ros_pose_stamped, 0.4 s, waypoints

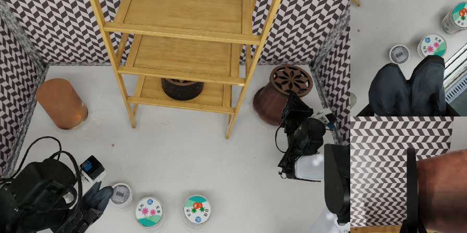R 468 -368 159, 99 -13 -3, -3 0 -100, 9. L 119 190 265, 31 -28 -91, -67 -74 0, 73. Camera 2 -8 830, 51 1 -86, 1 -100 -1
right_pose: {position: {x: 0.4685, y: -0.3683, z: 0.1588}, orientation: {x: -0.474, y: 0.537, z: -0.527, w: 0.458}}
right_gripper: {position: 0.0091}
left_pose: {position: {x: 0.1187, y: 0.1898, z: 0.2651}, orientation: {x: 0.911, y: -0.351, z: 0.202, w: 0.078}}
left_gripper: {position: 0.0735}

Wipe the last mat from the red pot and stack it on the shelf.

right_pose: {position: {x: 0.4237, y: -0.3540, z: 0.1938}, orientation: {x: -0.483, y: 0.528, z: -0.523, w: 0.464}}
right_gripper: {position: 0.0000}
left_pose: {position: {x: 0.1187, y: 0.1899, z: 0.2652}, orientation: {x: 0.911, y: -0.350, z: 0.202, w: 0.077}}
left_gripper: {position: 0.0323}
